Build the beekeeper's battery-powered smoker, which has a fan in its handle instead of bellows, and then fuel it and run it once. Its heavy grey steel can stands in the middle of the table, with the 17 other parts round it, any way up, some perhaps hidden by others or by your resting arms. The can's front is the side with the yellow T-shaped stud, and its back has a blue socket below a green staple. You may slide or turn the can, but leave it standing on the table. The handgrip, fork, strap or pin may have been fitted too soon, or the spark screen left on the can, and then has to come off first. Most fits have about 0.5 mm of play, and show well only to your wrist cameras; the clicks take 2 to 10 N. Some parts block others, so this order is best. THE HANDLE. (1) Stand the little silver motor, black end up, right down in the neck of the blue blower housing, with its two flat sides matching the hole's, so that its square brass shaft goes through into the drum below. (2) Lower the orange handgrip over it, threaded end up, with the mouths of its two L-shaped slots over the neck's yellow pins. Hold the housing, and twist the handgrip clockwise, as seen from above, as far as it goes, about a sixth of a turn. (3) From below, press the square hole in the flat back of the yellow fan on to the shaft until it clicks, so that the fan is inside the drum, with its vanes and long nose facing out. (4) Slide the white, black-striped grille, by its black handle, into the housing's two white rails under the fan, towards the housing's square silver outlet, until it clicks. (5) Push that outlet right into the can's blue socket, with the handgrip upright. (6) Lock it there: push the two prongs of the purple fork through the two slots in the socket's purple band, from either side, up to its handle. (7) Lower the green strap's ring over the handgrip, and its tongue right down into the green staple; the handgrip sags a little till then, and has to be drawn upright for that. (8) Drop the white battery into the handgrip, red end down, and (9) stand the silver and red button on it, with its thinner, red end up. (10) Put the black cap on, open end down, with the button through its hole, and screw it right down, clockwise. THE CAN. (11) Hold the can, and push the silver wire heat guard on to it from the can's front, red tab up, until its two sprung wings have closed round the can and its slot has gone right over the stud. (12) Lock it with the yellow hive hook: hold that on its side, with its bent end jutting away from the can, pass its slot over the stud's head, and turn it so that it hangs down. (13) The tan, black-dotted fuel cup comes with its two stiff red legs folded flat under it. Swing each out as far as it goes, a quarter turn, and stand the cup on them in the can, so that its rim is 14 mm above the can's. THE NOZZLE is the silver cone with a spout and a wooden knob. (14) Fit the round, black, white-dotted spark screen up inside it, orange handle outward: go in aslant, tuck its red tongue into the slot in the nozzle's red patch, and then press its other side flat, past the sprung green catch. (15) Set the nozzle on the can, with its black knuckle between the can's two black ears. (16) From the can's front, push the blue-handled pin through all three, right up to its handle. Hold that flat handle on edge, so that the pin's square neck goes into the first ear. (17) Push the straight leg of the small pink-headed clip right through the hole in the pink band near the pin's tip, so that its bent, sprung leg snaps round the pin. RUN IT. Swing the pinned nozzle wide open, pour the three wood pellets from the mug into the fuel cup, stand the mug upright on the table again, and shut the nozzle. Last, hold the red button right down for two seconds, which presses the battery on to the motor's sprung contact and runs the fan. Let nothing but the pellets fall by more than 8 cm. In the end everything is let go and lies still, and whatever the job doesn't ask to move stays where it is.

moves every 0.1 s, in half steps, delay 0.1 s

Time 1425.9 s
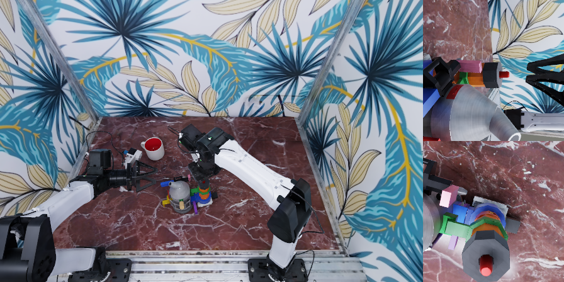C551 R495670346494598519587496549026 L452673346596522516523403496094

R493506495495498507500
R495504494495498504500
R493498495497498505500
R493496495497498505500
R493496495497498505500
R495496494497498505500
R495496494497498505500
R495496494497498505500
R495496494497498505500
R495496494497498505500
R495498494497498505500
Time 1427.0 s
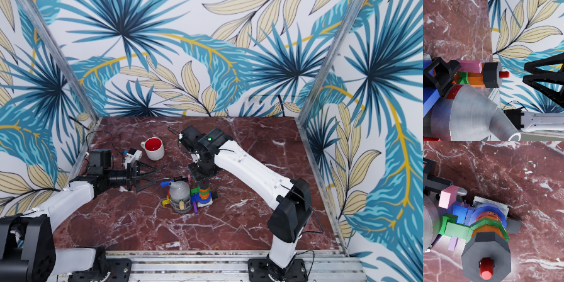C551 R495671346494598519587496549026 L452673346596522516523403496094

R497496497
R499496498
hold
hold
hold
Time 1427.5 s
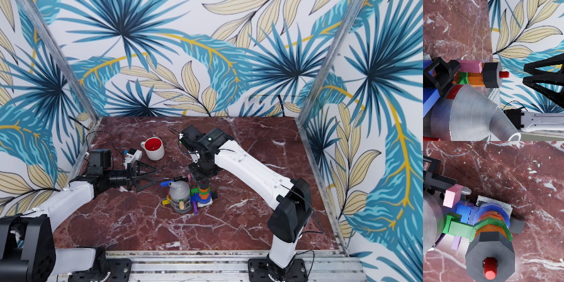C551 R495672346492598517587498550026 L452673346596522516523403496094

hold
hold
hold
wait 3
R500502500500500500474
R502506499500500500474
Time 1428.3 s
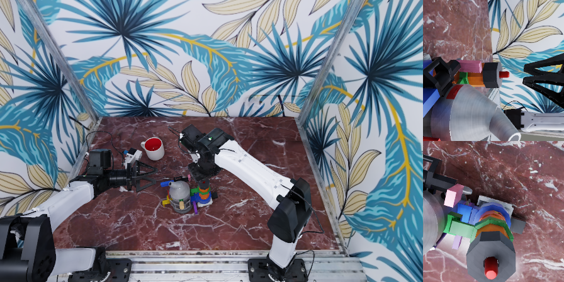C551 R495671346492598517587499550018 L452673346596522516523403496094

R500512497500500500491
R500516497
R499516498
R497516500
R498516501
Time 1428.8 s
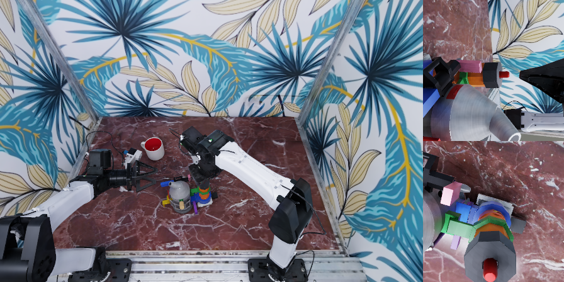C551 R495673345492598517587498550000 L452673346596522516523403496094

R498516501
R497512503
R497508503
R498504501
R500504500
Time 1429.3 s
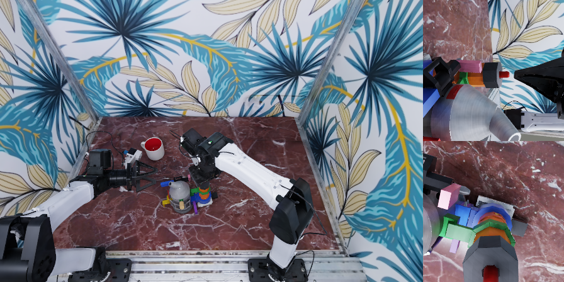C551 R495675346492598517587499550000 L452673346596522516523403496094

R500504500
R499504498
R499504498
R500504500
R500504500
R499504498
R500504500
R502504499
R502504499
R500510500
R499514498
R499518498
R500518500
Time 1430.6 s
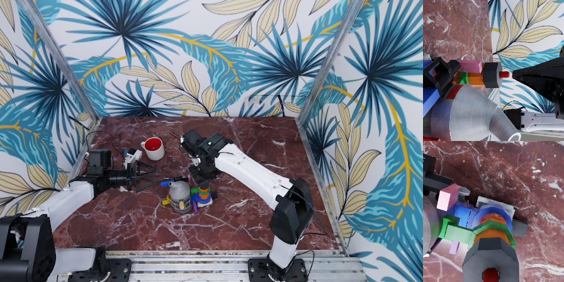C551 R495676346492598517587499550000 L452673346596522516523403496094

R500518500
R500520500
R500524500
R500526500
R500524500
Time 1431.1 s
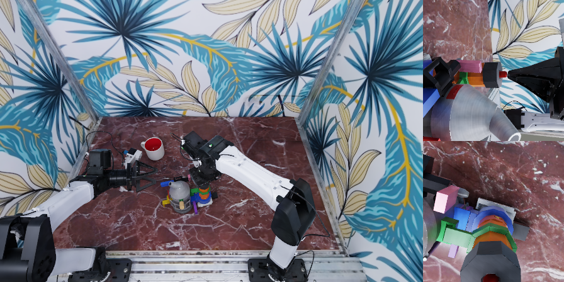C551 R495678346491598518587499550000 L452673346596522516523403496094

R500522500
R500522500
R502522499
R502522499
R502522499
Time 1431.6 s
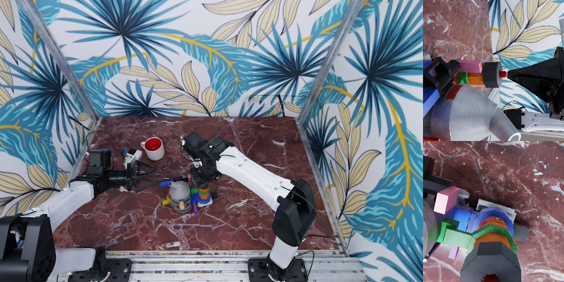C551 R495678346490598519587499550000 L452673346596522516523403496094

R502522499
R502522499
R502522499
R500520497
R500520497495500497500
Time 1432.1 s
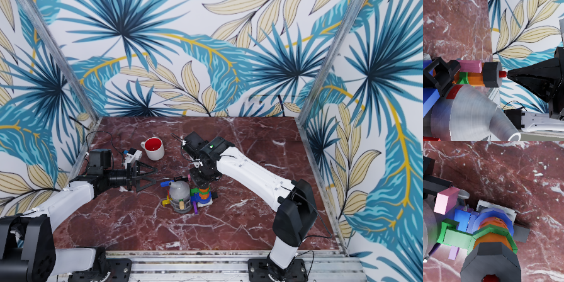C551 R495678346490598519587500550000 L452673346596522516523403496094

R500520497495500497500
R500520497495500497500
R500520497495500497500
R500520497495500497500
R500520497495500497500
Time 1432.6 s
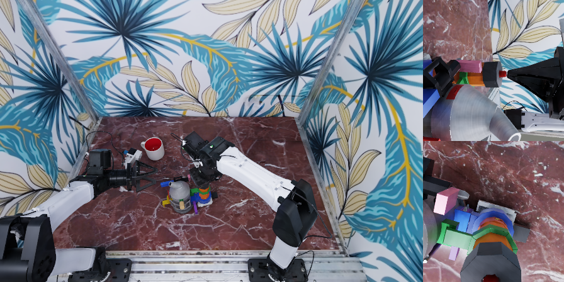C551 R495678346490598519587500550000 L452673346596522516523403496094

R500520497495500497500
R500520497495500497500
R500520497495500497500
R502520496495500497500
R502520496495500497500
